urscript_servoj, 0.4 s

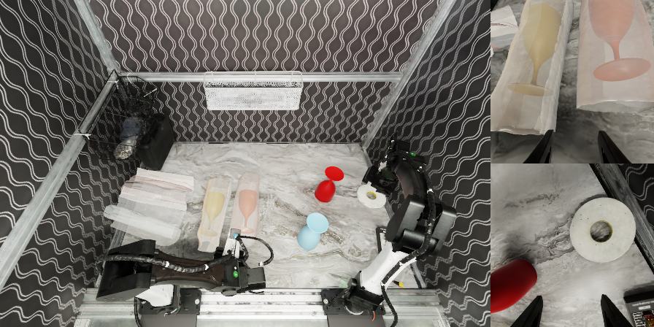R joints -21 106 91 -59 -4 12, 386 -446 137, 28 -3 -96, -54 -83 -13, 59. L joints -84 82 40 -48 -50 -73, 152 118 87, 76 10 -64, -7 -97 -23, 42. Camera -120 56 908, 63 0 -78, 0 -100 0
servoj([-0.3741, 1.8477, 1.5866, -1.0297, -0.0756, 0.2150]) # right
rq_move(98) # right
servoj([-1.4654, 1.4341, 0.7007, -0.8423, -0.8750, -1.2824]) # left
rq_move(144) # left

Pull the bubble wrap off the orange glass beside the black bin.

servoj([-0.3582, 1.8504, 1.5934, -0.9467, -0.0009, 0.1184]) # right
rq_move(96) # right
servoj([-1.4719, 1.4436, 0.7077, -0.8647, -0.8624, -1.2769]) # left
rq_move(143) # left
